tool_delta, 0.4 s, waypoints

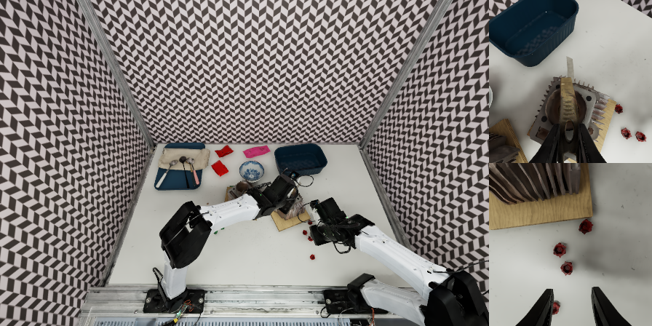R 269 826 326, -9 94 32, 96 0 27, 37. L 161 766 451, 48 69 53, 74 0 -67, 23. Camera 899, -1 78 63, 100 1 0

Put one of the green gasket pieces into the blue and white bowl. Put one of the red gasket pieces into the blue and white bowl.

R498499500500499500499 L495498509500500501521
